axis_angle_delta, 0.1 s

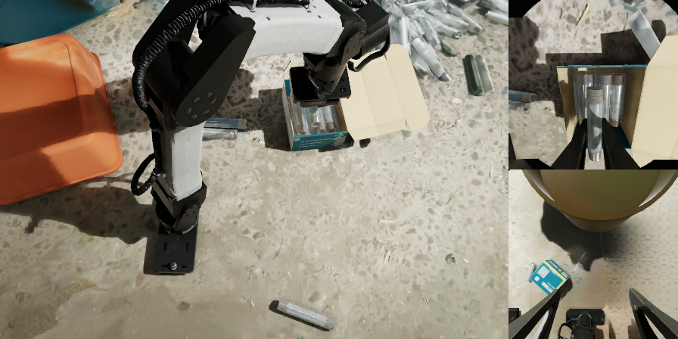R 277 -273 307, 44 0 -90, 1 -100 0, 94. L 248 456 80, -2 17 -99, 99 13 0, 20. Camera 145 1 750, -1 42 -91, 100 3 0

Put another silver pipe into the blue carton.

right position: 0.0 0.0 0.0; rotation: 0.87 -0.26 0.41 0.1
left position: -0.1 0.8 -0.8; rotation: 0.91 0.38 0.15 3.1; gripper: 0.8
